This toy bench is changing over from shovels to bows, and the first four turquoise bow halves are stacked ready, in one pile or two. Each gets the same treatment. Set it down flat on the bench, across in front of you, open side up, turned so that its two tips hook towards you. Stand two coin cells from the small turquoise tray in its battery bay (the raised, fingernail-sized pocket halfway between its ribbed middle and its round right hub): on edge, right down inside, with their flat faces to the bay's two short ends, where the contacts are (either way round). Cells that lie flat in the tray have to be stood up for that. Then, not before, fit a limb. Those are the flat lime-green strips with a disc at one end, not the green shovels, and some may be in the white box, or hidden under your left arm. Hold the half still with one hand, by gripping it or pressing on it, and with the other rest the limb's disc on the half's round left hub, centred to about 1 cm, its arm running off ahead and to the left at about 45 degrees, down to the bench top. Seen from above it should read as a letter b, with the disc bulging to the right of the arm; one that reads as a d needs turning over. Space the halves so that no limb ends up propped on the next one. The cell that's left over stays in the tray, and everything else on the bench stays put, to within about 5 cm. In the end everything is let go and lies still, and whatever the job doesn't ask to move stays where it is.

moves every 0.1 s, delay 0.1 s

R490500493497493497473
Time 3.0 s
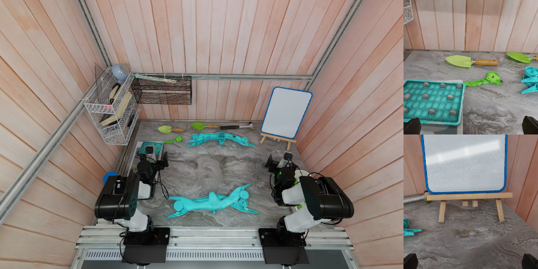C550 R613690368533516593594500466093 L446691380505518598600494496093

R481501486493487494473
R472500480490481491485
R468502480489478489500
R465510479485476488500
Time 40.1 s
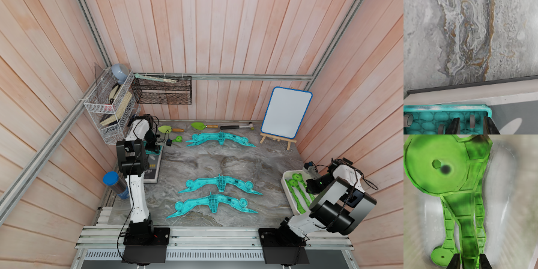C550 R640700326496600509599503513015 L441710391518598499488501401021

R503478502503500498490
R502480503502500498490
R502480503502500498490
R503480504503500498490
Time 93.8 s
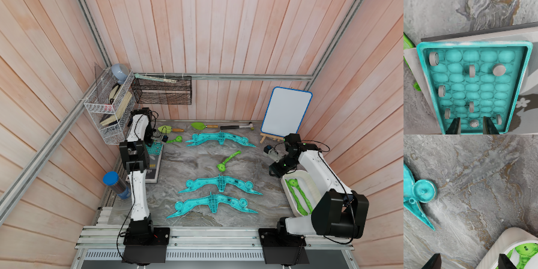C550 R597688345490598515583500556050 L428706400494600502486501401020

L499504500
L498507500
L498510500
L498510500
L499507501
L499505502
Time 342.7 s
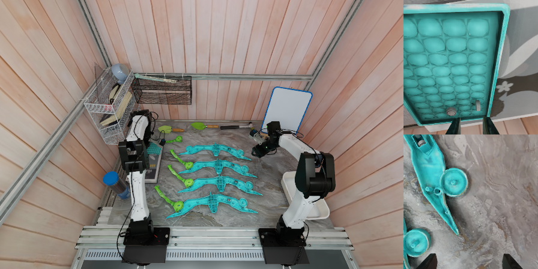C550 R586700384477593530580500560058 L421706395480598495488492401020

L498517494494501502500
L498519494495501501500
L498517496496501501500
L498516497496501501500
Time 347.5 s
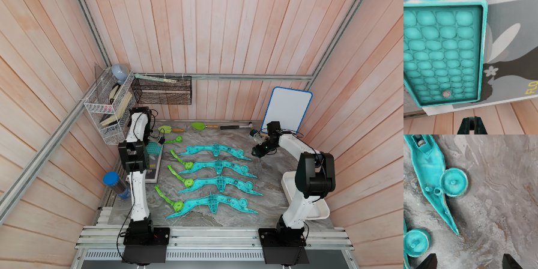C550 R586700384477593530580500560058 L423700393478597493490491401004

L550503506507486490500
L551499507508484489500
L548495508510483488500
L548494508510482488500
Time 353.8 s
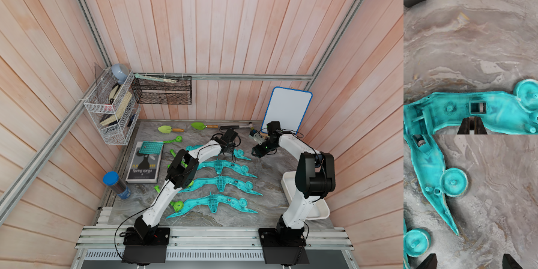C550 R586700384477593530580500560058 L549711402529577557591496459004

L504507503
L503511502
L503514502
L503513502
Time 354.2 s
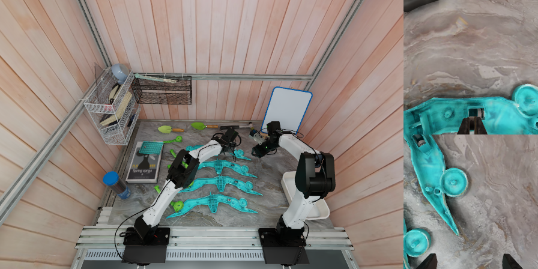C550 R586700384477593530580500560058 L551712403530576557591496459004

L502513501
L501512499
L500510499
L500508499
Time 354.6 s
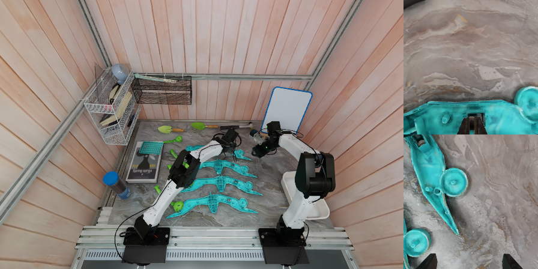C550 R586700384477593530580500560058 L551714404529577557591496459004

L501508499
L500508499
L500508499
L501506499
L501504499
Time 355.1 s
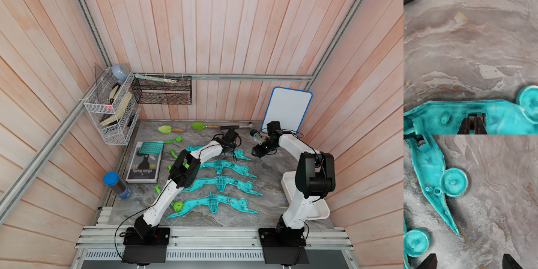C550 R586700384477593530580500560058 L551715404529577557591496459004

L501502499
hold
hold
hold
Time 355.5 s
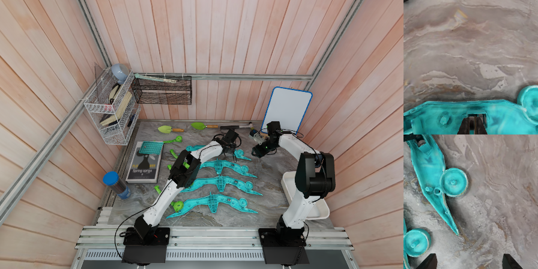C550 R586700384477593530580500560058 L551715404529577557591496459004

hold
hold
L498501500
L499501500
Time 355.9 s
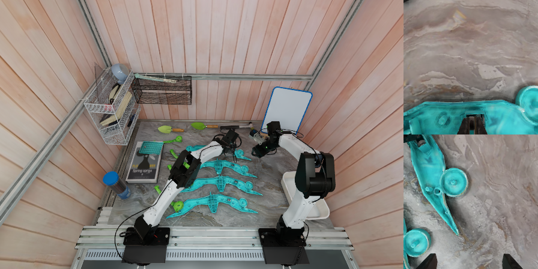C550 R586700384477593530580500560058 L552716403529577557591496459004

hold
hold
L500500500
L501501499
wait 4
L501500499500500500517
L500500500500500500517
L500500500500500500510
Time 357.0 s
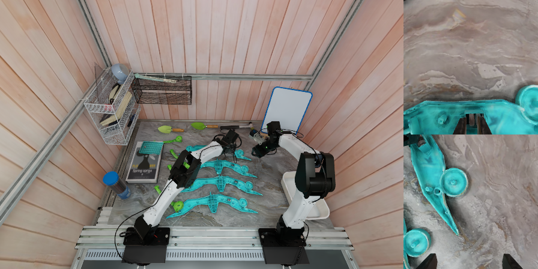C550 R586700384477593530580500560058 L552716403529577557591496459020

hold
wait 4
L500486500
L500472500
L487470507498492498509
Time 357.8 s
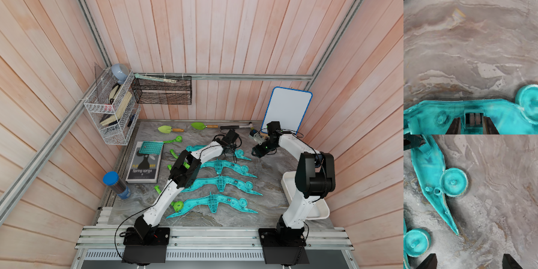C550 R586700384477593530580500560058 L552715403529578556591496459020

L474472514496485495509
L461481517494479494505
L452484520493475494500
L449480523494473493500
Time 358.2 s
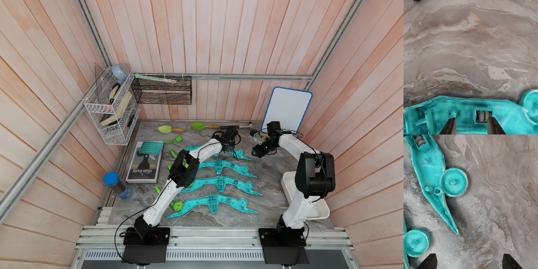C550 R586700384477593530580500560058 L545713406522580555596492473029

L452476522495472492500
L455476518495473492500
L456479515495473492500
L454483513495473493500
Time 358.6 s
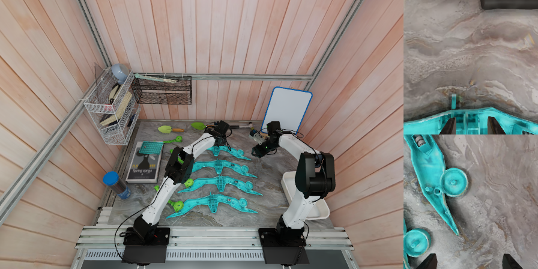C550 R586700384477593530580500560058 L531710414513582555599484500029

L451486512495472493500
L450487511496472493500
L451487510496471493500
L451486509497471493500
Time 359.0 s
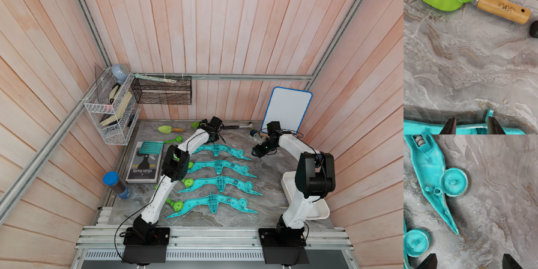C550 R586700384477593530580500560058 L517711418503585552594480528029

L451484508497471494500
L451487506497472494500
L450489504497472494500
L449494502497472495500
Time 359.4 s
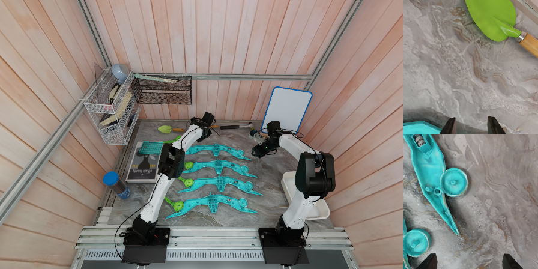C550 R586700384477593530580500560058 L506708422496586551583475550029

L449494500497471495500
L450492499497471496500
L450490498498471496500
L450491497499471496500
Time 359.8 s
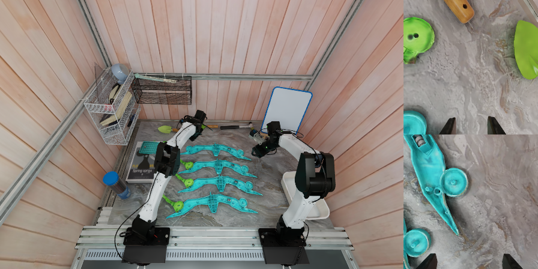C550 R586700384477593530580500560058 L490707424486588546562471573029

L449498494497471496500
L449498492497471497500
L450497491497471497500
L450497490498471497500
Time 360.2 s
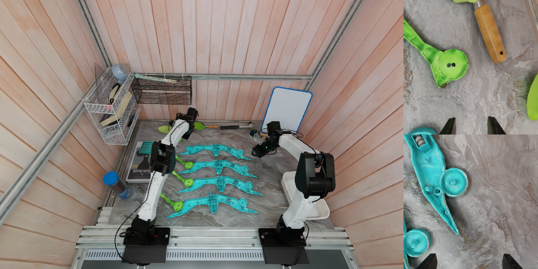C550 R586700384477593530580500560058 L476707424479589540538470588029

L451500488498471498500
L464501488498479499500
L467500488498481500500
L470500487497482500500
